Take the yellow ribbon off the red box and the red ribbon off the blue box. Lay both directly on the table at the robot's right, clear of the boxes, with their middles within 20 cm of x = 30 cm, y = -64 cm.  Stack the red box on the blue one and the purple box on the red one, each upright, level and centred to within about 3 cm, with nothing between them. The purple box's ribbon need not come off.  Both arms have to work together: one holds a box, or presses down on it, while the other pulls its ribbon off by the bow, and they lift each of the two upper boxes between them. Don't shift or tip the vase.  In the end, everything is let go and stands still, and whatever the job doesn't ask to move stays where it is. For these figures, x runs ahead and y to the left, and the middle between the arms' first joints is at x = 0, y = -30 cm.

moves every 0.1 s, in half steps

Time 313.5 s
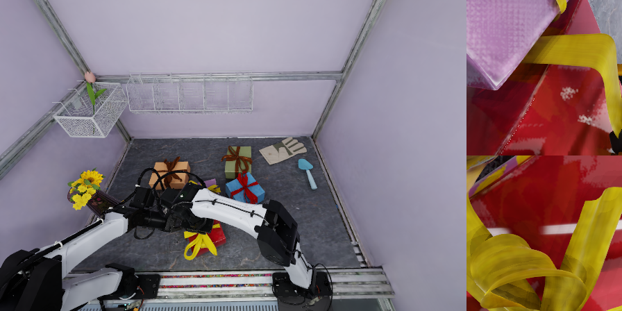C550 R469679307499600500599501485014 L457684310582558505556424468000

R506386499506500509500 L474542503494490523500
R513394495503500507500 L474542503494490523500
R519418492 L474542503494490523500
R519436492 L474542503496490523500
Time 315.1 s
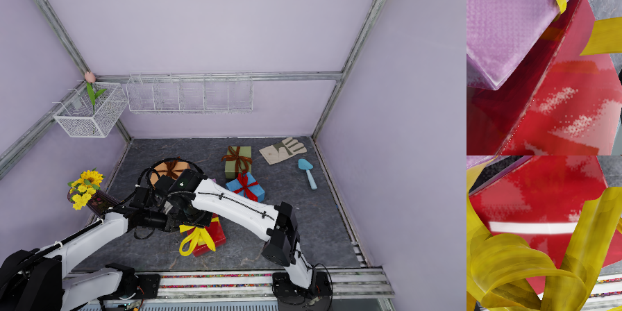C550 R470663306496600501599504485014 L457684310582558505556424468000

R502486500 L474542503494490523500
R502488500 L474542503496490523500
R502488500 L474542503494490523500
R502488500 L474542503494490523500
R502488500 L474542503494490523500
R502488500 L474542503494490523500
R502490500 L474542503496490523500
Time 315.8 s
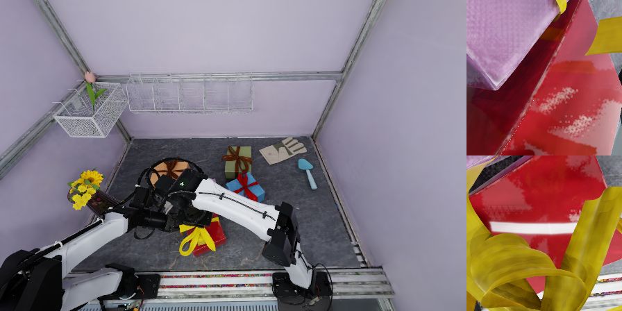C550 R470663306496600501599504485014 L457684310582558505556424468000

R500490500 L474542503494490523500
R500490502 L474542503494490523500
R500490502 L474542503494490523500
R502492500 L474542503494490523500
R502494500 L474542503494490523500
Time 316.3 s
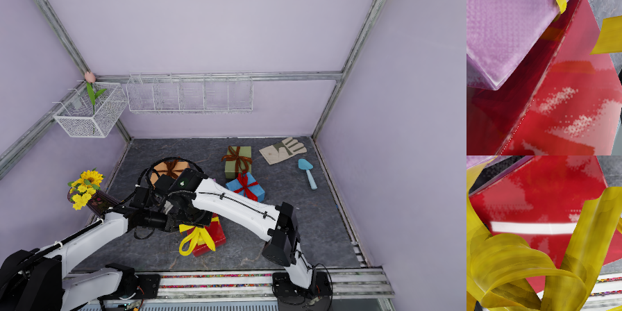C550 R470663306496600501599504485014 L457684310582558505556424468000

R502494500 L474542503496490523500
R514498497 L474532505496490523500
R527502493 L476520504498490521500
R565506488 L479494508499492518500
R593510488502500500500 L484466513503492516500
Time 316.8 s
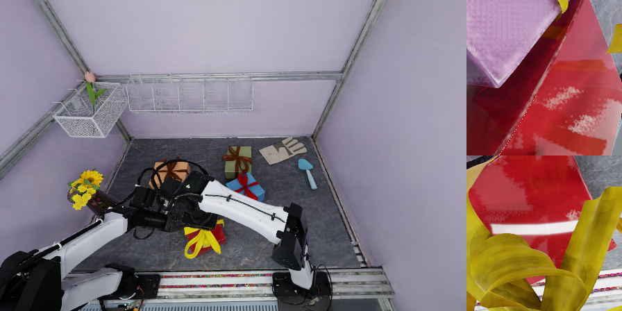C550 R476663303497600500599503485014 L456683310580560505558425469000

R622508497 L491442518506494511500
R634504511 L500426520509496502500
R643508524502498502500 L506430523506496501500
R643512526 L513442524
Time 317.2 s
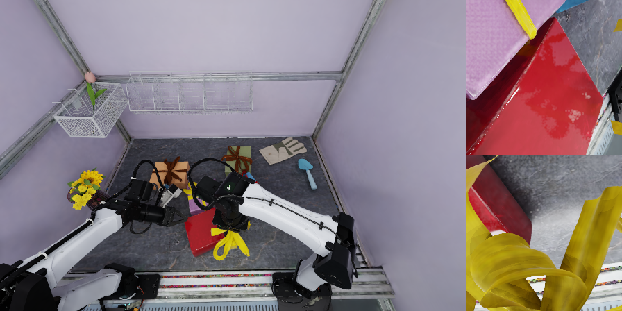C550 R500662303497600500598503481014 L456674313579560508559427467000

R640522531502492500500 L527456538495494505500
R642532530500490498500 L540466551489494508500
R638546533499488496500 L560472580484490513500
R637556535499486496500 L571472598483486517500
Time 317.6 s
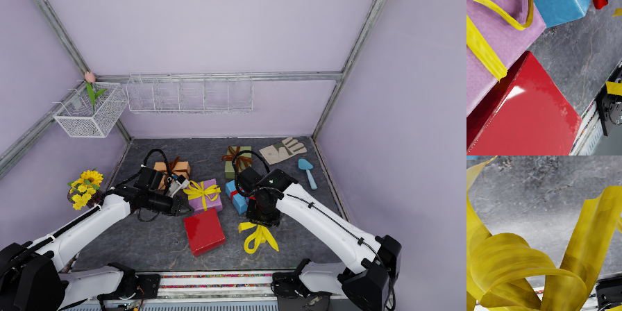C550 R525666308498600500597502477014 L465669321578563503560426470000

R625576537499484496500 L584474610483484519500
R616590541500482498500 L586480612483484519500
R592604544502480500500 L581494607481482520500
R576610545504478499500 L575504598479482520500
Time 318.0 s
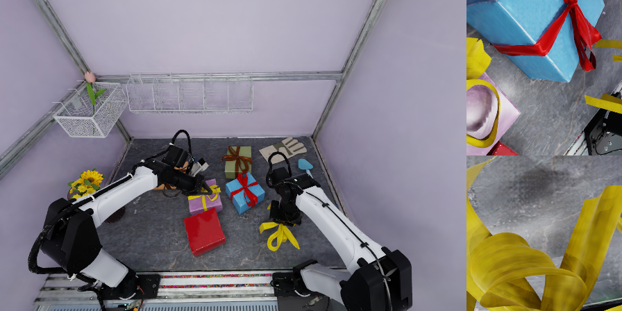C550 R545679312499600497597500476014 L480666338573568499566428478000

R551608545506478501500 L565512583481484520500
R539606546506482499500 L559516574483486519500
R524598540506486499500 L548520562485486517500
R516590534508488500500 L541522553486488515500
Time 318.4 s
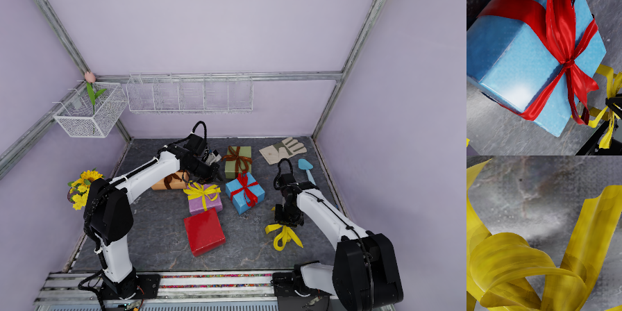C550 R551694316500600496598499482014 L492669350569572496571431486000

R511578524508492500500 L530522541490488514500
R508570519506494501500 L523518536492490512500
R505556513504496501500 L515514528494492511500
R504544509 L510508522496492509500
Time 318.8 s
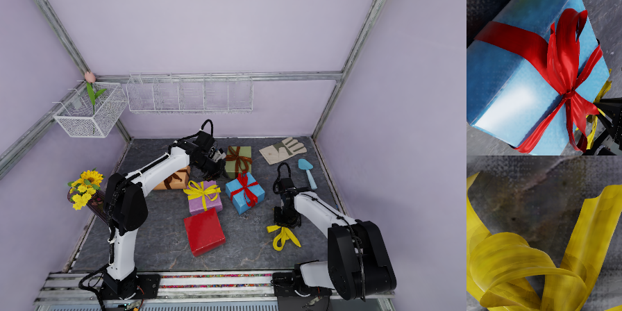C550 R551702318500600498599500484014 L496671355567574494573433490000

R503530506 L503506514498494509500
R504522501 L500506508499494506500
R506518497500498500527 L500504508501494506500
R505518493498498498527 L500504510501494506500
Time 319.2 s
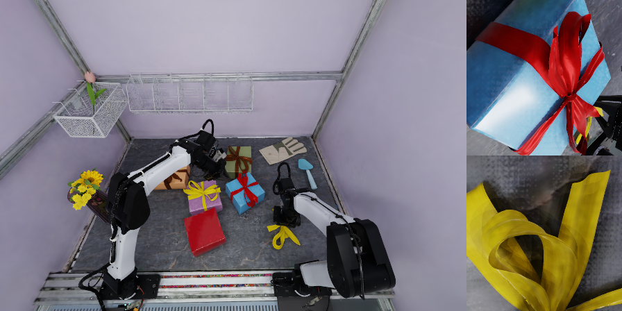C550 R551703320499600501599501484032 L496671355567574493574433492000

R504518491496498499516 L500504510503494506500
R506518489 L500504510503496506500
R506518489 L500504510503496506500
R506518489 L500504510503496506500
R506518489 L500504510503496506500
R506518489 L500504510503496506500
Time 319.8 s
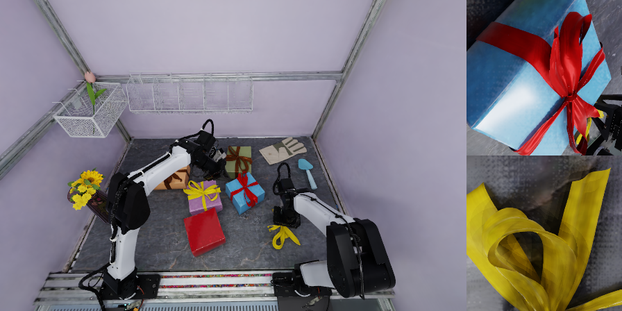C550 R551704319499600501599501484040 L496672355566575493574433492000

R504516491 L500504510503496506500
R504514491 L501502508503496504500
R504514491 L501502506
R504514491 L501502504
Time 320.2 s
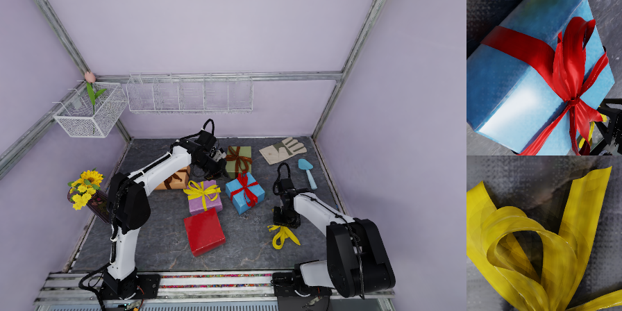C550 R551704319499600501599501485040 L496672356565576495576435492000

R504514491 L501500504
R504514491 L501500504
R504514491 L501500504
R504514491
R504514491
R504514491
R504514491
R504514491
R504514491
R504514491
R504500491
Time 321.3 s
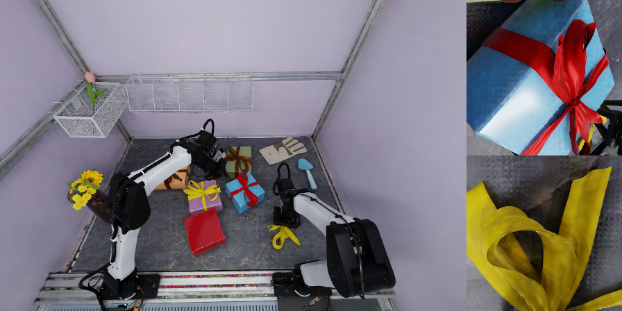C550 R551704319499600501599501485040 L496672356565576495576435492000

R504486491
R505460493
R505434493
R499408504502498500500
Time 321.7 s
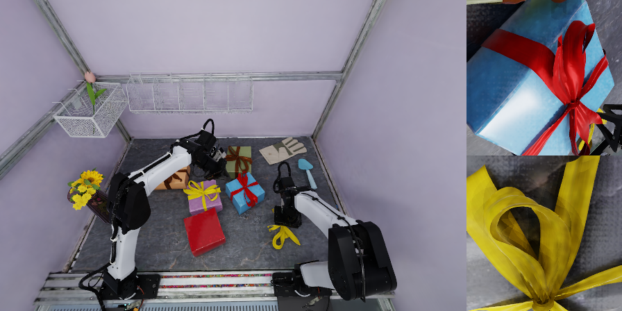C550 R551699319500600499599500485040 L496672356565576495576435492000

R495396505502494500500
R472388515498486498500
R453384523494480499500
R423398545494474499500
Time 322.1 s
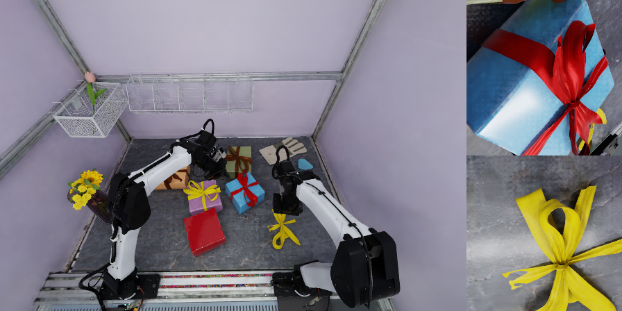C550 R546681326499600504600502492040 L496672356565576495576435492000

R407422558489472498500
R400454566487474496500
R400472572489478496500
R409482568493482497500
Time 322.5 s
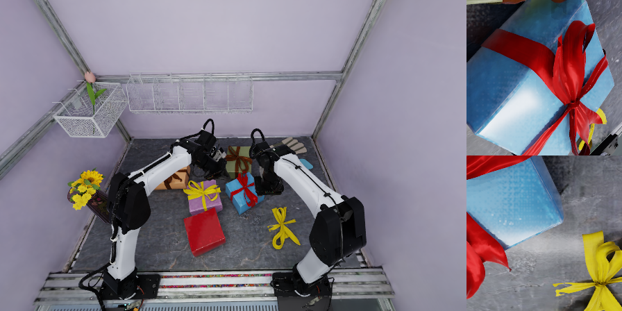C550 R529673340499600501600501508040 L496672356565576495576435492000

R415488565496484499500
R427490554496486499500
R434494547496486499500
R447496534495488497500
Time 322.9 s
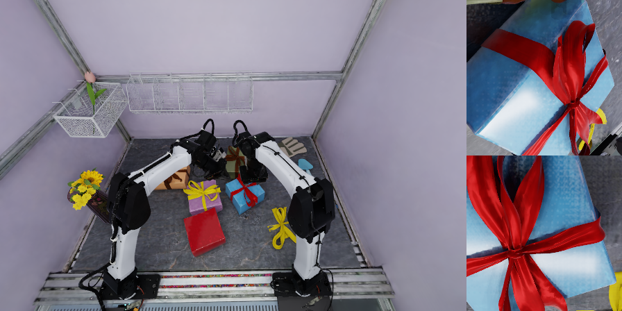C550 R517672351499600501599501516040 L496672356565576495576435492000

R458496524493488497500
R472496511493490497500
R481498506495492497500
R489500496496494499500
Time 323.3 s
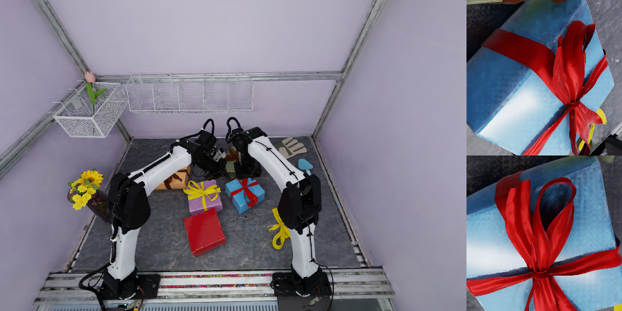C550 R512672355500600500598500519040 L496672356565576495576435492000

R491500496
R493500495
R491500498
R491500498
R491500498
R491502498
R491502498
R491502498
R491502498
R491502498
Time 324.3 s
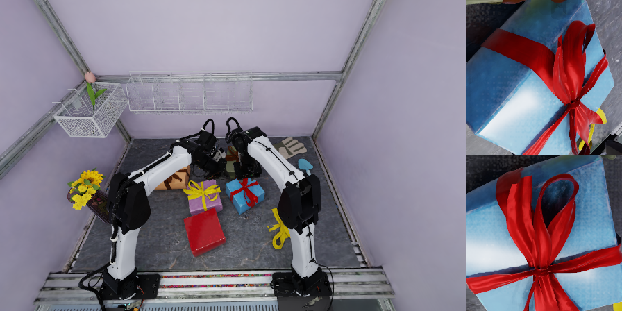C550 R512672354500600500598500520040 L496672356565576495576435492000

R492500500
R494500499
hold
hold
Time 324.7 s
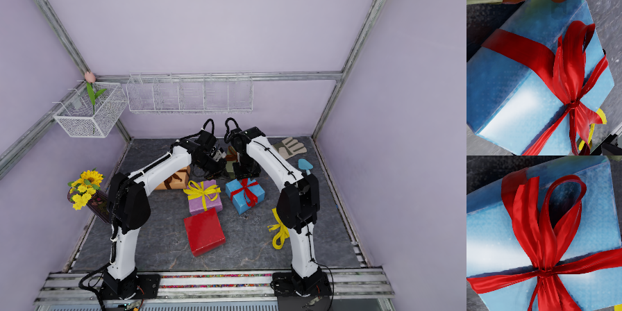C550 R512672354500600499598500521040 L496672356565576495576435492000

hold
R500516498 L500518500
R500532498 L502534502
R502556498500498500500 L502556502
R502568500 L502566502
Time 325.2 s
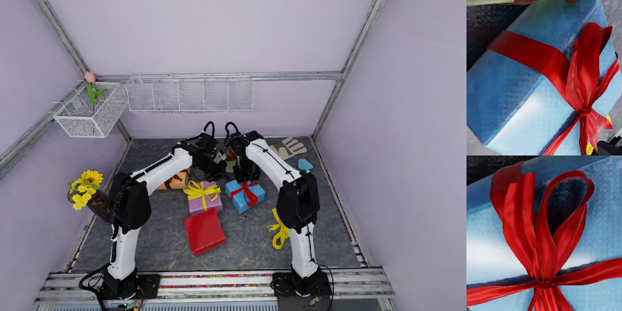C550 R512678353502600496598499521040 L496677356565576495576435493000

R497562505505498503500 L503568504
R494552511507498505500 L503562504500500500500
R494538511507498505500 L496552501499498504500
R497536505502500502500 L487550496496498511500
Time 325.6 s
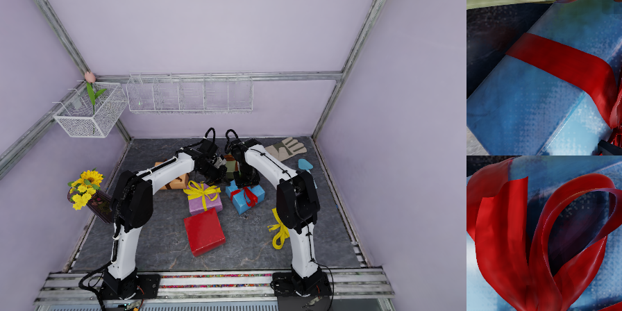C550 R513685352502600495597499522040 L496684356564576494576435493000

R500538500498500500500 L485554495494498513500
R502542498 L482558493492498514500
R502540498 L482558493492498514500
R502540498 L484558493494498513500
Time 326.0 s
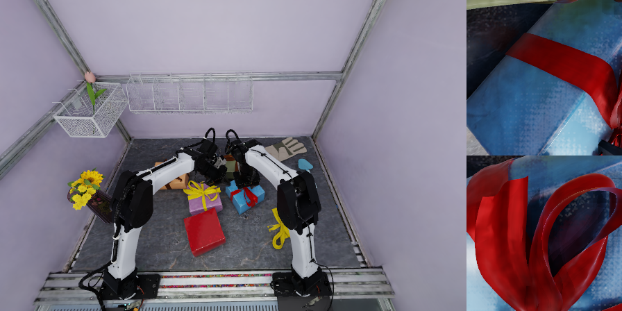C550 R513685352502600496597499522040 L496684356565576494576435493000

R502540498496500499495 L484558491494498513500
R502540498495500497495 L484558493494498513500
R502540498495500497493 L482556493494498513500
R502540498495500497493 L482556493495498515500
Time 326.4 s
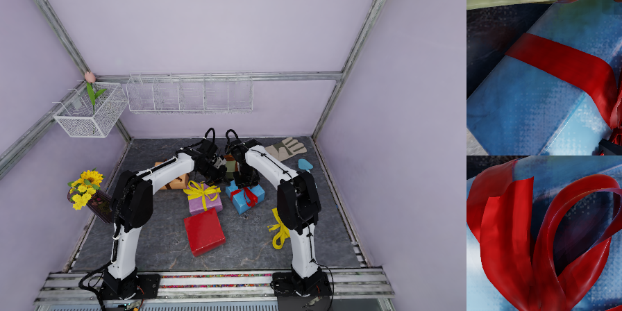C550 R512685352502600496597499523033 L496684356565576494575435494000

R504540497495500497493 L482558493495498515500
R504540499495500497493 L482558493495498515500
R506540497495500497493 L482558493495498515500
R506540497495500497493 L482558493495498515500
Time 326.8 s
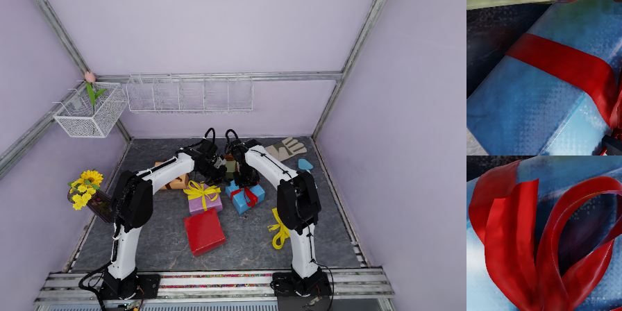C550 R512685352501600496597500523024 L496684356565576494575435494000

R506540497495500497493 L482558493495498515500
R506540497495502497493 L482558493495498515500
R506540497495502497493 L482558493495498515500
R506540497495502497493 L482558493495498515500
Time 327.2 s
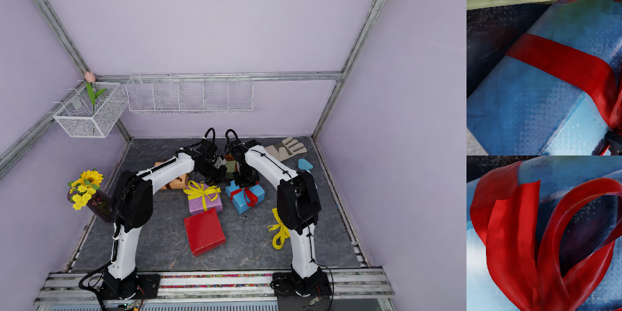C550 R512685352501600496597500523017 L496684356565576494575435494000

R506540497495502497493 L482558493495498515500
R506540497495502497495 L482558493495498515500
R506540497495502497495 L482556493495498515500
R506530499495502497506 L482558493495498515500
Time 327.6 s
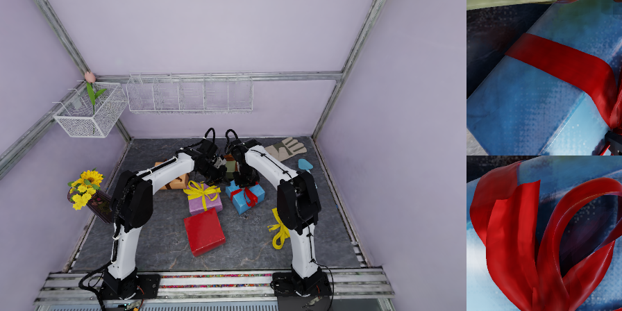C550 R512685352501600496597500523016 L496684356565576494575435494000

R504518501498502498500 L482558493495498515500
R503504504500502500500 L482558493495498515500
R501492508502502502500 L482558493495498515500
R500472510507502503500 L482556493495498515500
R498452511509502504500 L482558493495498515500
R498428511511502506500 L482558491493498516500
R498414511514502508500 L482558491493498516500
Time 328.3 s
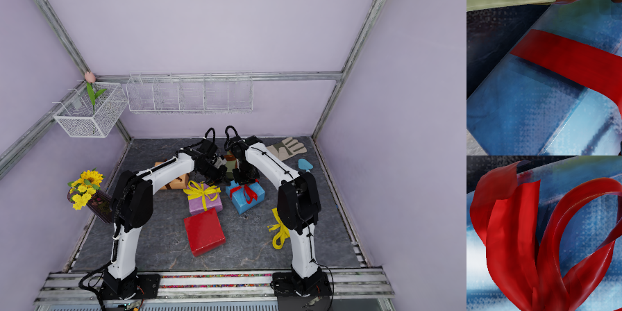C550 R511680354500600499597500523016 L496684356565576494575435493000

R502416502514502508500 L482558491493496516500
R507428495509502504500 L482558491493496516500
R509432492509502504500 L482558491493496516500
R507438495509502504500 L480558492493496516500
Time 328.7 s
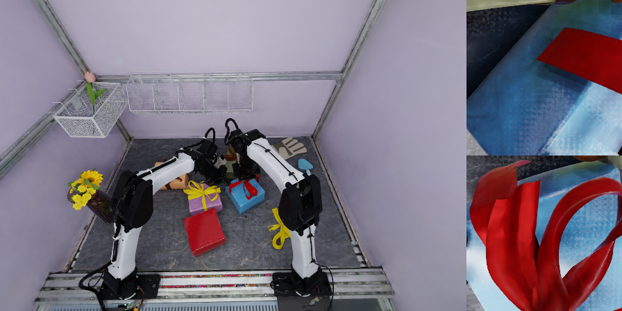C550 R511673355498600502597501523016 L496684356565576494575434493000

R507442495509502504500 L482558491493496516500
R507446495509502504500 L480558492493496516500
R506448497509502504500 L480558492493496516500
R506454497509502504500 L480558492493496516500
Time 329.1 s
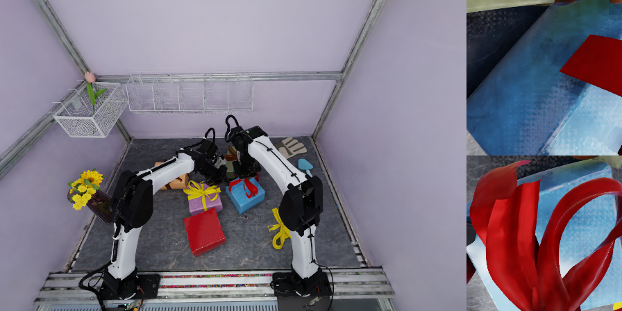C550 R511669355497600503597502523016 L497684356566575494575434493000

R506454497509502504500 L480558490493496518500
R506454497509502504500 L480558490493496518500
R506454497509502504500 L480558490493496518500
R506460497509502504500 L480558490493496518500
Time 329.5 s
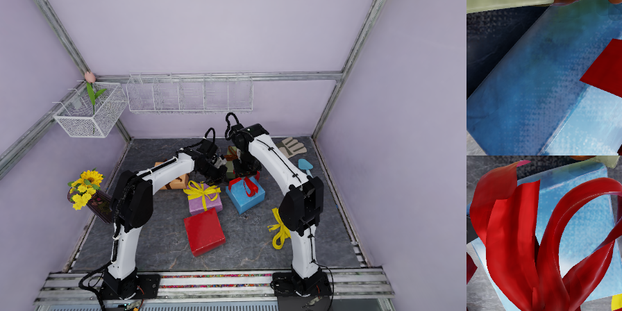C550 R511666355497600504597502523016 L497684356566575494575434493000

R506468497509502504500 L480558490493496518500
R506472497509502504500 L480558490493496518500
R506472497509502504500 L480558490493496518500
R504474499507502503500 L480558490493496518500
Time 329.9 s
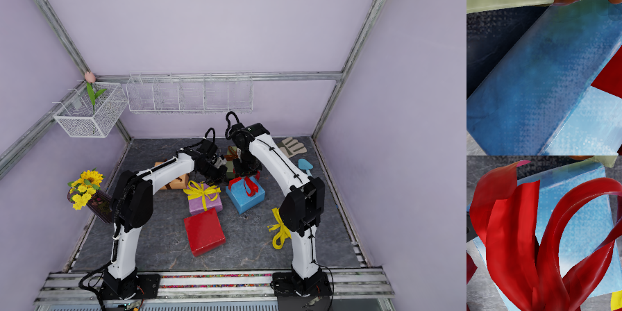C550 R511665354496600505597502523016 L497684356566575494575434493000

R504476499507502503500 L480558490493496518500
R504478499507502503500 L480558490493496518500
R504480499507502503500 L480558490493496518500
R504480499507502503500 L480558490493496518500
R504478499507502503500 L480558490493496518500
R504478499507502503500 L480558490493496518500
R504480499507502503500 L480558490493496518500
R504480499507502503500 L480558490493496518500
R504478499507502503500 L480558490493496518500
R504478499507502503500 L480558490493496518500
R504480499507502503500 L480558490493496518500
R504480499507502503500 L480558490493496518500
R504478499507502503500 L480558490493496518500
R504478499507502503500 L480558490493496518500
R504478499507502503500 L480558490493496518500
R504480499507502503500 L480558490493496518500
R504480501507502503500 L480558490493496518500
R504480499507502503500 L480558490493496518500
R504480499507502503500 L480558490493496518500
R504480501507502503500 L480558490493496518500
R504480501507502503500 L480558490493496518500
R504482501507502503500 L480558490493496518500
R504482501507502503500 L480558490493496518500
R509484496507502503500 L480544492493498516500
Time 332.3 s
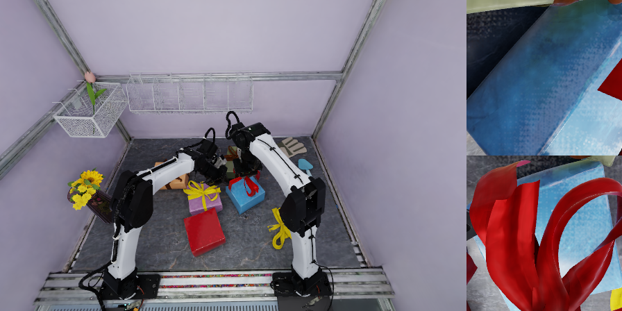C550 R511664354496600505597502523016 L497684356566575494575434493000

R517486491505502503500 L482532491495498515500
R539490478 L487502494496498511500
R557496469502502502500 L491474496498498509500
R583500466502500500500 L493448497501500506500
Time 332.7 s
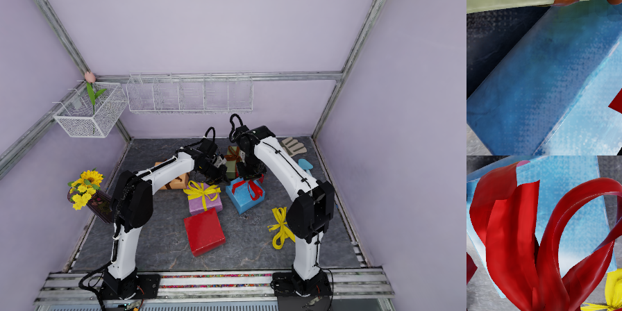C550 R516664349497600503597502524016 L496682356564577495576436493000

R602498471 L497426494504502499500
R615500484502500502500 L490428481507506497500
R621502495 L482434469511510496500
R617514517500496500500 L459436443521518492500
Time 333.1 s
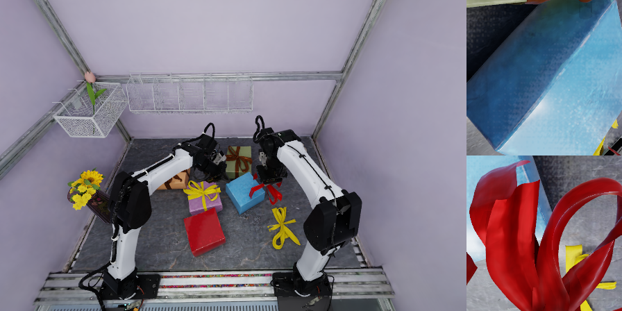C550 R536664346498600502598501520016 L495677355564577495576436491000

R613528528 L442434421531524490500
R598548543498492498500 L424434400540532486500
R585570553496492499500 L414430402549536481500
R564594561494492499500 L408434401553538480540
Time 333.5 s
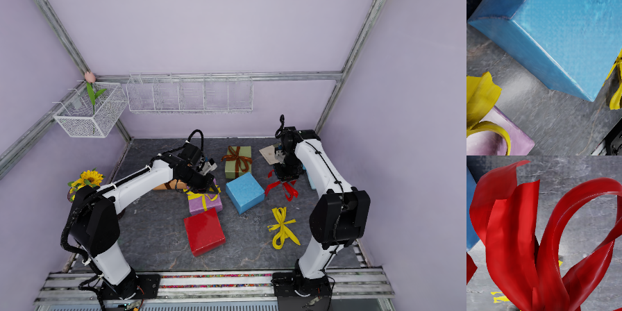C550 R552669352499600501598501520016 L482672338564576496573437473008

R551608566496492499500 L410440399555538477540
R534608563498494498500 L413452394553540480528
R523604559 L412464390551542480505
R516596554 L419480393547542481500
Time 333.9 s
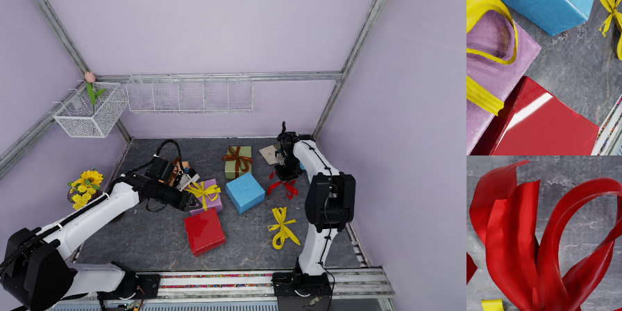C550 R556685361499600498597501523016 L465667322569572504563442448044

R515590546 L422494390544540484500
R513582536 L436512396540540484500
R511578528 L445522402536538485500
R512574518 L462530418532536486500
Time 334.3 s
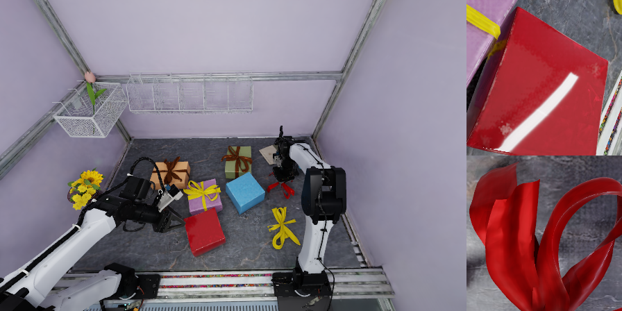C550 R557696366500600499597500524016 L453671308573568507552451430044

R510572512 L475534430528534487500
R511564506 L487530443524530487500
R511556502 L493524454522526486500
R512544500 L500512467518520486500
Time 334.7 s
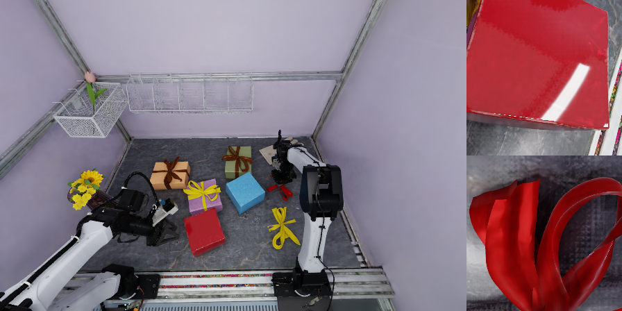C550 R557703367500600500597500524016 L449678301575566504543457421044

R512536498 L503504475514514487500
R512530498 L507494482512510488500
R511526496 L508490488508508490500
R511524492494502499524 L506488491506506491500
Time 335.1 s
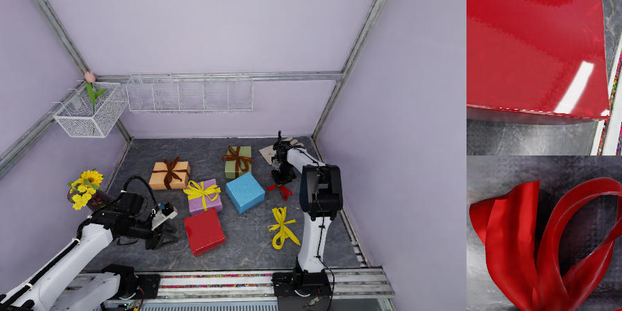C550 R557704368500600501597500524021 L448679299576565504539459417044

R510524490494502499524 L507488493504504491500
R510522490494502501515 L507488493504504489500
R504524489494502503500 L507488493502502489500
R502522489494502503500 L507488493502502489500
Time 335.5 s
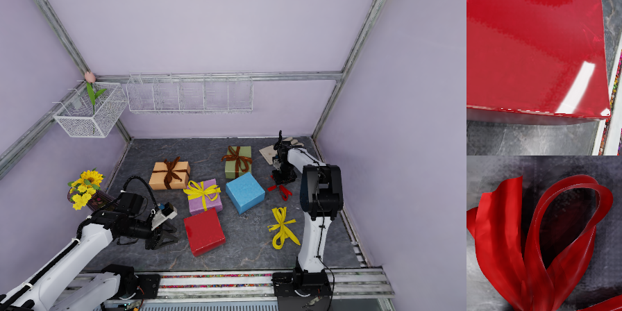C550 R558704368501600502597499524039 L448679299576565504539460417044

R502524489494502503500 L508488490502502491500
R502524489494502503500 L508488490502502491500
R502524489494502503500 L508490490502502491500
R502524489494502503500 L506490491502502491500
R502524489494502503500 L506490491500502492500
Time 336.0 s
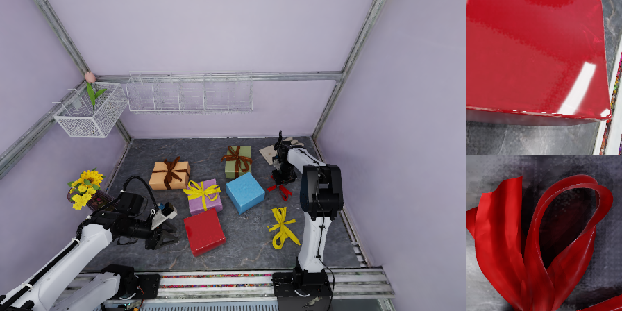C550 R558704368501600502597499524040 L448679299576565504539461417044

R502522487494502503500 L506490491500502492500
R502522487492500501500 L508490490500502492500
R502522487494500499500 L508490490500502492500
R502522487494500499500 L508490490500502492500
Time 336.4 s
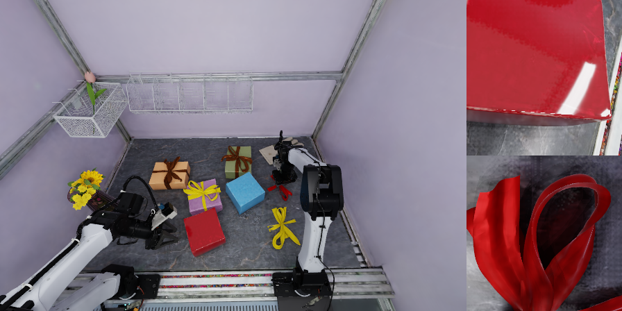C550 R558704368500600502597500523040 L448679299576565504538461416044

R502522487494500499500 L506490491500502492500
R502522487494500499500 L506490491500502492500
R502522487494500499500 L506492491500502492500
R502522487494500499500 L506492491500502492500
R502522487494500499500 L506492491500502492500
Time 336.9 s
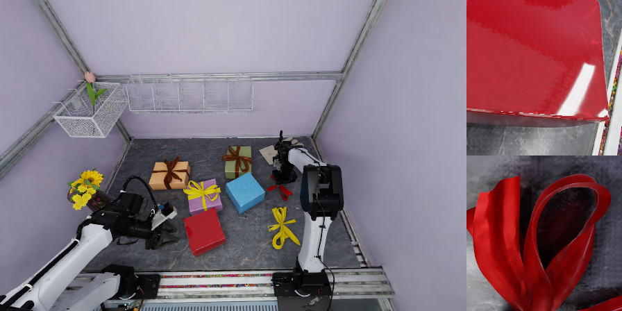C550 R558704368500600502597500523040 L449679299576564504538460416044

R502522487494500499500 L506492491500502492500
R502522487494500499500 L504492491501502494500
R502522487494500499500 L504494491501502494500
R502522487494500499500 L504494491501502494500
R502522487494500499500 L504494491501502494500
R502522487494500499500 L504494491501502494500
R502522487494500499500 L504494491501502494500
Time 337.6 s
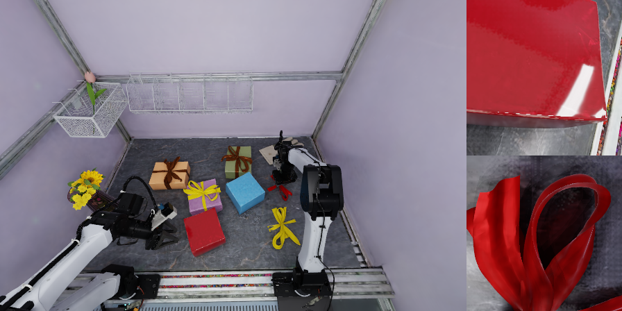C550 R558704368500600502597500523040 L449679299577564504537460416044

R502522487494500499500 L505494493
R502520487494500499500 L503494495
R502522487494500499500 L502496498
R502522487494500499500
